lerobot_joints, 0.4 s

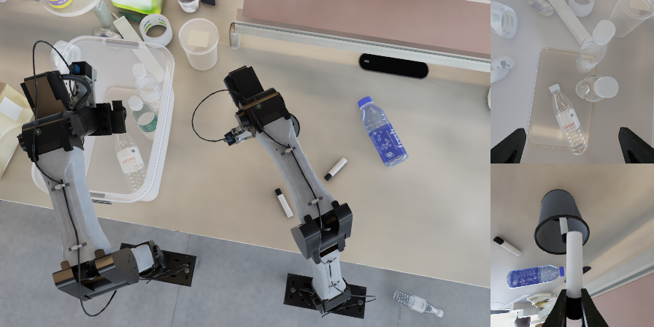R joints 37 122 125 -83 26 -89, 395 -25 198, 38 -26 -89, 79 58 17, 15. L joints 29 83 90 -69 12 14, 313 364 265, 51 4 -86, 19 -98 6, 92. Camera 60 -4 1064, 24 4 -97, 17 -98 0
{"right_j1.pos": 36.8, "right_j2.pos": 121.8, "right_j3.pos": 125.0, "right_j4.pos": -83.3, "right_j5.pos": 25.6, "right_j6.pos": -89.3, "right_grip.pos": 16, "left_j1.pos": 29.1, "left_j2.pos": 83.3, "left_j3.pos": 90.5, "left_j4.pos": -68.8, "left_j5.pos": 12.2, "left_j6.pos": 14.1, "left_grip.pos": 99}

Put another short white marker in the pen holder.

{"right_j1.pos": 37.1, "right_j2.pos": 123.2, "right_j3.pos": 119.7, "right_j4.pos": -81.9, "right_j5.pos": 40.8, "right_j6.pos": -98.4, "right_grip.pos": 0, "left_j1.pos": 29.1, "left_j2.pos": 83.3, "left_j3.pos": 90.5, "left_j4.pos": -68.8, "left_j5.pos": 12.2, "left_j6.pos": 14.1, "left_grip.pos": 100}
